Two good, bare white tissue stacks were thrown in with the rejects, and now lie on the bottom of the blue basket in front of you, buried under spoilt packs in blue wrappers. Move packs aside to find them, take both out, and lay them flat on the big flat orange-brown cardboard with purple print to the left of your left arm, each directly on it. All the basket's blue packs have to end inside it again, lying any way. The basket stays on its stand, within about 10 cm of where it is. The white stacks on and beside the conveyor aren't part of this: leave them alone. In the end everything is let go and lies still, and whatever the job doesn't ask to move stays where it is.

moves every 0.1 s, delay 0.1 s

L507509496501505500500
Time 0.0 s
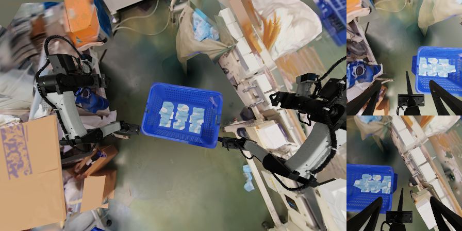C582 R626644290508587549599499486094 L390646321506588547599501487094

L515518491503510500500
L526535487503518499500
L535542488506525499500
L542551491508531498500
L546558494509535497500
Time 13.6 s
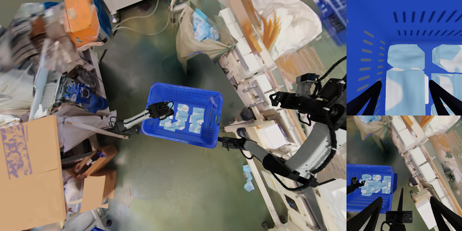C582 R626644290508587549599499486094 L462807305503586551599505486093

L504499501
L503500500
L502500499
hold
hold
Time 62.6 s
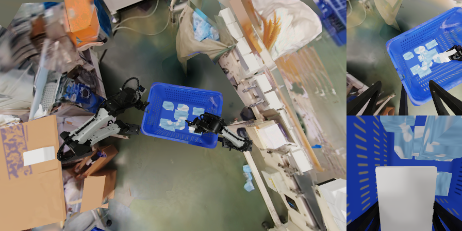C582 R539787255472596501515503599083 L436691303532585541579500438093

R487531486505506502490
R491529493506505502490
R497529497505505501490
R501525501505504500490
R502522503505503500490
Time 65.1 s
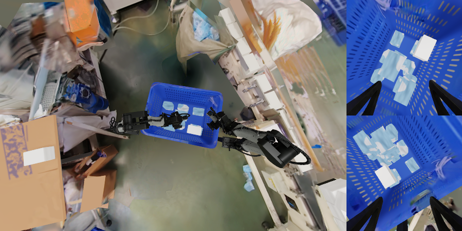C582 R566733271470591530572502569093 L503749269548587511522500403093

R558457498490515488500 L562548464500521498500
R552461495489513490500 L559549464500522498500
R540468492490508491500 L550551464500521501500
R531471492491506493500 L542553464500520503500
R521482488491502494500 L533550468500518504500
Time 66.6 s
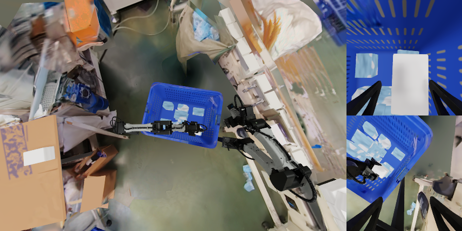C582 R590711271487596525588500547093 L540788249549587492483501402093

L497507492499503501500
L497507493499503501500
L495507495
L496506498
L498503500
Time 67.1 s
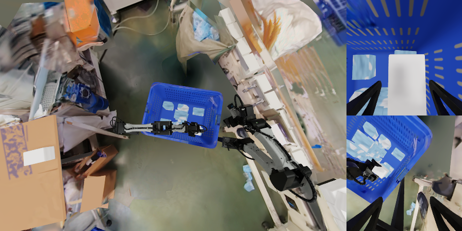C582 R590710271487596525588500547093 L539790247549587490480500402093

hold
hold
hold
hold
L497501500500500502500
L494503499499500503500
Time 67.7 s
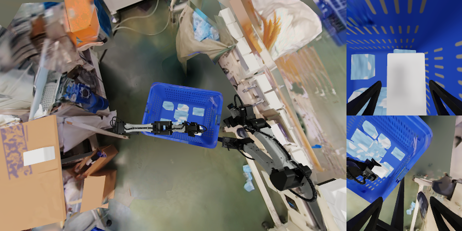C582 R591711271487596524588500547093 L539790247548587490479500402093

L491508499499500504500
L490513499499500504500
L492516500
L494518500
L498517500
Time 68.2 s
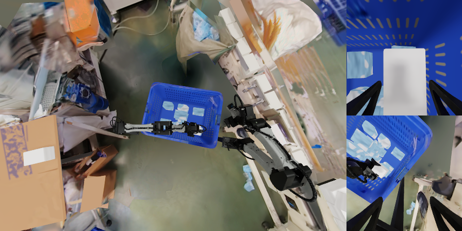C582 R591711271487596524588500547093 L537793247546588489479499402093

L502514500500499499500
L504510501
L504508501500499498500
L505504501500499497460
L503501501500499498460
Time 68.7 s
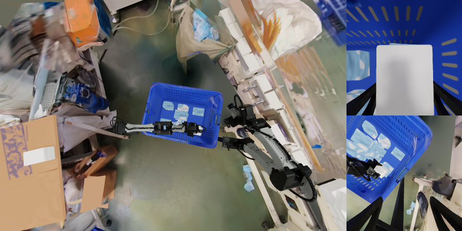C582 R591711271487596524588500547093 L537799247545588489479499402089

L503500501500499498467
L503500501500499498467
L503500501500499498468
L508487501500499497490
L514475501500499495490
L514468501500499495490
L514462501500499495490
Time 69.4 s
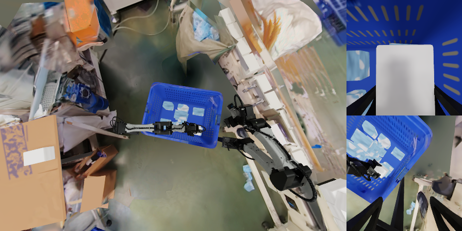C582 R591711271487596524588500547093 L537799247546588489479499402083

L513449501500499495490
L517436501500499494490
L520419501500499493490
L524405501500499492490
L522393502500499492490
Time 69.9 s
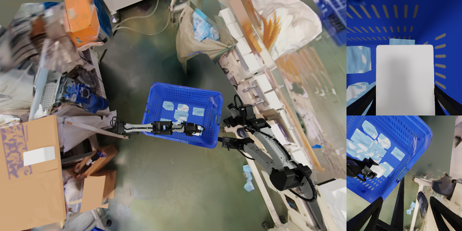C582 R591711271487596524588500547093 L533791247542590489479498402083

L517388503500499493490
L502395513501495493490
L488404523501492494490
L475422528501489496490
L473434532501487495490
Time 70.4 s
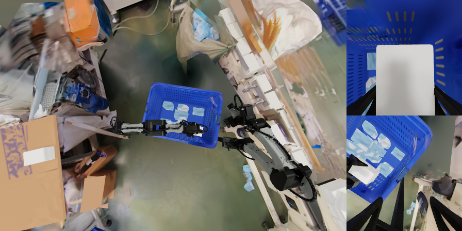C582 R591711271487596524588500547093 L532759247546588489480499402083

L475448531501487496490
L479455527501488495490
L490465519501490494490
L496472513501492494490
L505474511501494494490
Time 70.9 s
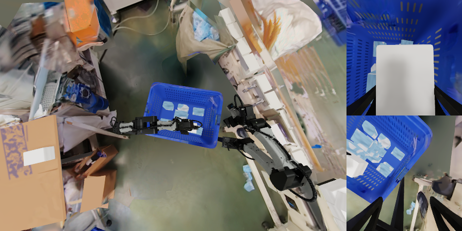C582 R591711271487596524588500547093 L518751253543590493489498401083

L508474511501495493490
L510472511502495493490
L510472511502495493490
L510472511502495493490
L510472510502495493490
L510474510502496493490
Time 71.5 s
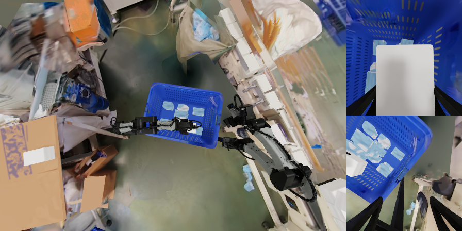C582 R591711271487596524588500547093 L518750254543590494491497400083

L509479508501497494490
L506488505501498496490
L501497501
L498503499
L498503498
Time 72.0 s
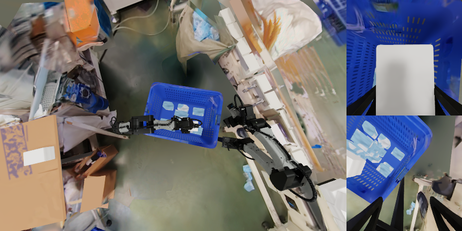C582 R591711271487596524588500547093 L521744257549587497495499400083

L499502498
L499502498
L499502498
L499502498
L499502498
L499502499
L499502499
L490495505500498500490
L481488510500496500490
L466474520500491500490
L461459530500487497490
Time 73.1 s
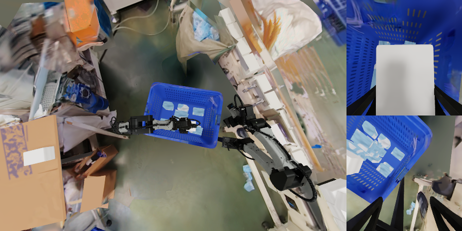C582 R591711271487596524588500547093 L514744257546589497496499400083

L452450540500483496490
L445450543501480497490
L439454543501479498490
L435458541501478500490
L430462541500478502490
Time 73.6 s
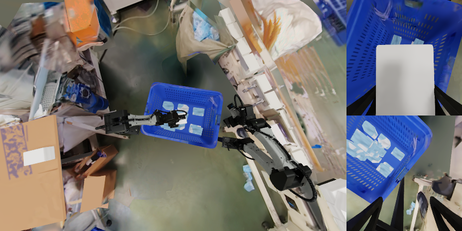C582 R591711271487596524588500547093 L493725271550586508518499402083

L427465541499477503490
L424467539499476504490
L423469537498476505490
L425464536498476504490
L427460537498475504490
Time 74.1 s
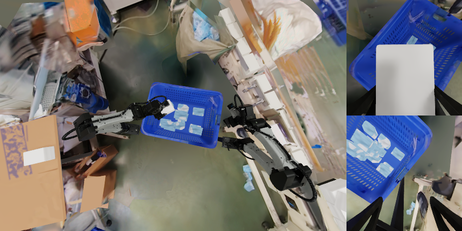C582 R591711271487596524588500547093 L468706290550583526548499412083

L424461533497474504490
L423463530496474505490
L424461527496473504490
L424459525496473504490
L424460520496472503490
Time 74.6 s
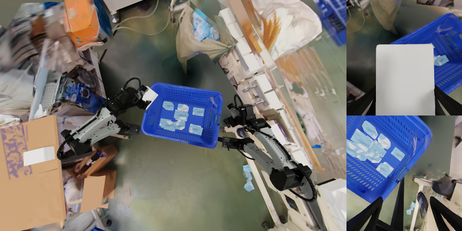C582 R591711271487596524588500547093 L438689307536582545579499439083

L424460517496472503490
L424467513493471503490
L424473512491470503490
L423476506491469502490
L422479502491469501490
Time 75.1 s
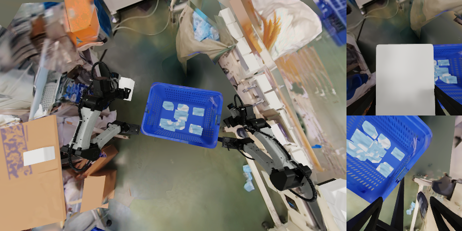C582 R591711271487596524588500547093 L405673317510583555599500483083

L420478493492469500490
L420477489494468499490
L421479481495468498490
L423482477496469498490
L424485471496470497490
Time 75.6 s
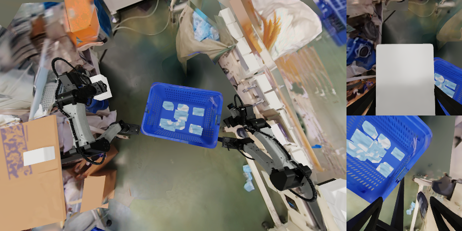C582 R591711271487596524588500547093 L369664315481584550593500536083

L425487468497470497490
L427489464497471497490
L428490462498472497490
L428491458499472498490
L427492456500472499490
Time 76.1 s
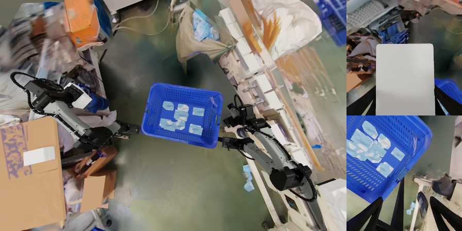C582 R591711271487596524588500547093 L338659302462585535568500573083

L429494453500473499490
L428494451500473500490
L427495449500473501490
L427496447500472501490
L426499445500472501490
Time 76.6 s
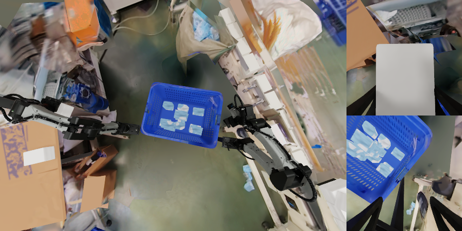C582 R591711271487596524588500547093 L307658278452587515530500595083

L426502443500472501490
L430508443500473500490
L434512444499475499490
L441515450499479499490
L448518455499482498490
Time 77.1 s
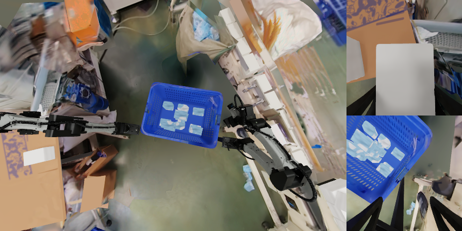C582 R591711271487596524588500547093 L279660256450586498495500600083

L460520463500485496490
L467520469500488496490
L481511476500491497490
L491501481499493499490
L498498488499495499490
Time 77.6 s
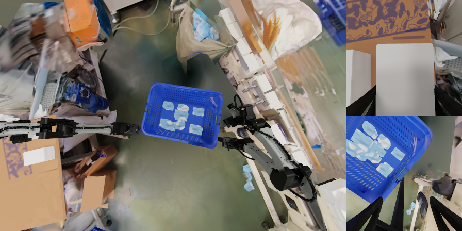C582 R591711271487596524588500547093 L263664244450586490480499598083

L499500491499497498490
L500506493499498497490
L500509494500498496490
L500511494500498496490
L500511494499498496490
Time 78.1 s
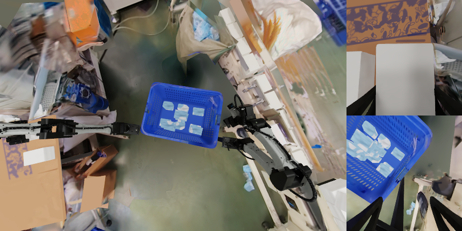C582 R591711271487596524588500547093 L263661243448585489478499598083

L500510494499498497490
L500506496
L500502498
hold
hold
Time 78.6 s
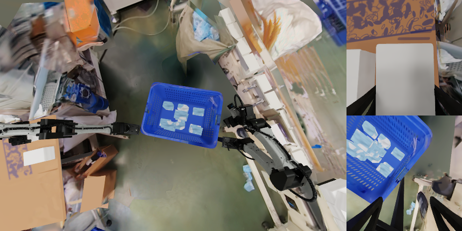C582 R591711271487596524588500547093 L263664242451586488476500597083

hold
L492507499501500499490
L486515498
L484527497502501497490
L487537498502501495490
L492516500502501500490
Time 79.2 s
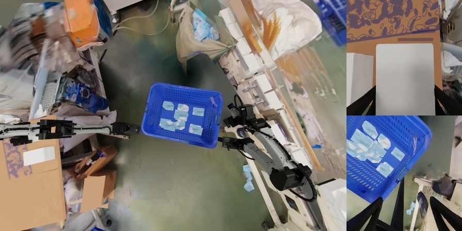C582 R591711271487596524588500547093 L260669241454588487475501597083

L496495503501502506490
L498487504501502507514
L499486504501502507512
L499486504501502506511
L501487504501502505500
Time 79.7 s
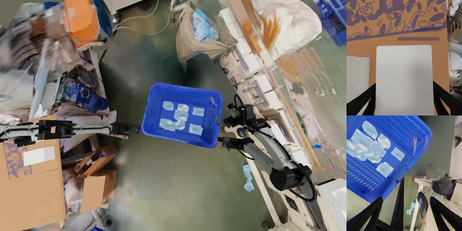C582 R591711271487596524588500547093 L259672240454588487475501597093

L502486504501502504500
L503486504501502504500
L510480508501503504500
L516478512501503504500
L527472514500502503500
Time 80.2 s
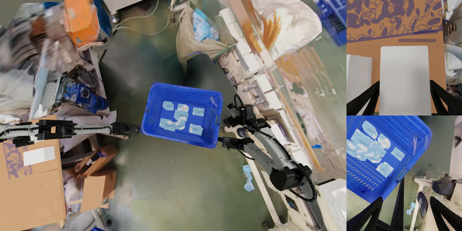C582 R591711271487596524588500547093 L259670240451586487475500597093

L534468517499502503500
L536466517499502503500
L536465518500502503500
L528478511
L523492506499499497500
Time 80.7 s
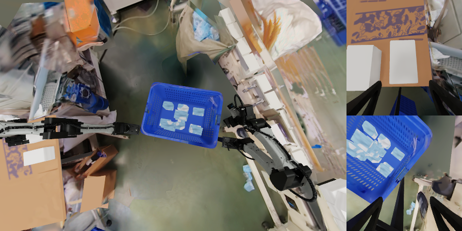C582 R591711271487596524588500547093 L272652244442581488477498597093

L516508504499498493500
L512516503499498491500
L509516503499499492500
L507515503499499493500
L506514503499500493500
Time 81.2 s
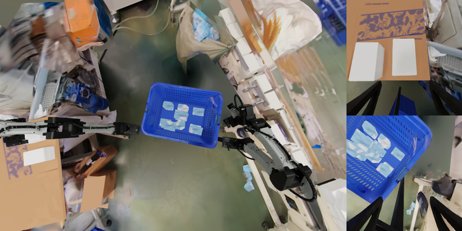C582 R591711271487596524588500547093 L276649244442581488476498597093

L506512503499500494500
L505511503499500494500
L504510503499500495500
L504510503499500495500
L502508503499500496500
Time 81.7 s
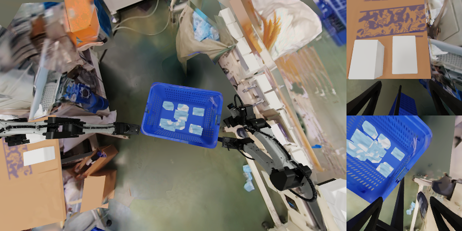C582 R591711271487596524588500547093 L277650244444582487476499597093

L500507501
L499506500
L497505499
L496504499
L496503500
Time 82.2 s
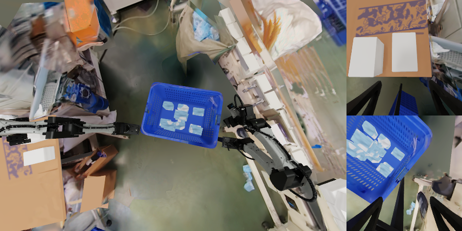C582 R591711271487596524588500547093 L278651245447584486476500597093

L497501500
L499498500
L499495500
L499495500
L500495500
